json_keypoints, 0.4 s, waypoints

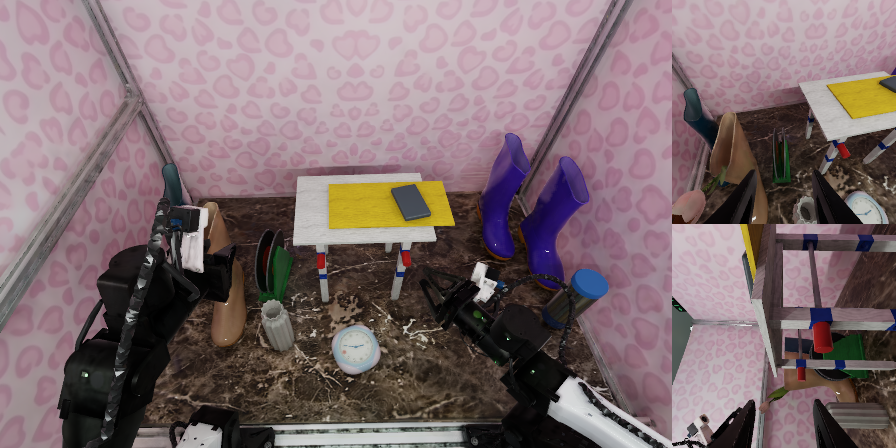R 245 -119 272, 79 61 1, 1 0 -100, 43. L 229 255 416, 92 -19 -34, -21 -98 0, 44. Camera -119 55 892, 64 1 -77, -1 -100 -2
{"right": {"points": [150.2, -192.4, 271.3, 245.2, -119.5, 304.1, 245.8, -119.3, 240.6]}, "left": {"points": [118.8, 278.6, 457.8, 222.5, 224.3, 416.4, 235.7, 286.5, 416.6]}}

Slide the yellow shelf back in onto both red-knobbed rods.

{"right": {"points": [201.8, -286.2, 296.4, 282.4, -198.2, 330.8, 284.9, -198.8, 266.6]}, "left": {"points": [118.7, 278.5, 457.7, 222.4, 224.1, 416.3, 235.7, 286.7, 416.7]}}
